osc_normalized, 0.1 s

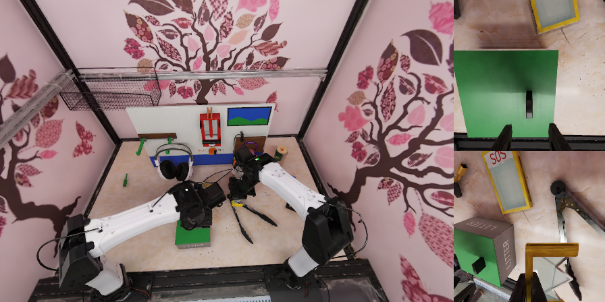R 271 -103 143, 0 40 -91, 2 -91 -40, 5. L 181 29 138, 17 0 -99, 2 -100 0, 34. Camera -73 -51 817, 66 -4 -75, -5 -100 1

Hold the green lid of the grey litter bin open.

[-0.001, -0.001, 0.003, 0.000, 0.000, 0.000, 1.00, 0.000, 0.000, 0.000, 0.000, 0.000, 0.000, 0.24]
